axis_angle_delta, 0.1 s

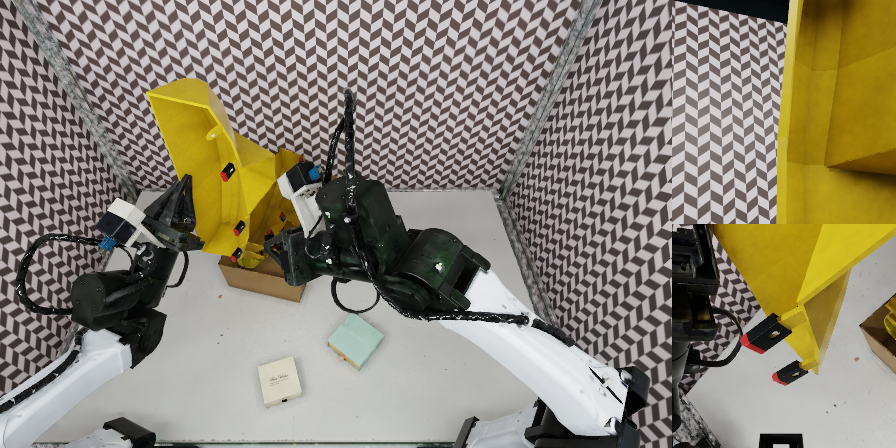R 217 31 422, 45 77 -46, 63 -63 -44, 14. L 297 167 472, 65 -38 65, -44 -89 -9, 3. Camera -117 -60 870, 64 1 -77, 0 -100 0

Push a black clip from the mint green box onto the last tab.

right position: -0.1 1.0 5.5; rotation: 0.88 0.33 -0.36 18.2; gripper: 0.0
left position: 0.0 0.0 0.0; rotation: 0.25 0.97 -0.08 0.1; gripper: 0.0
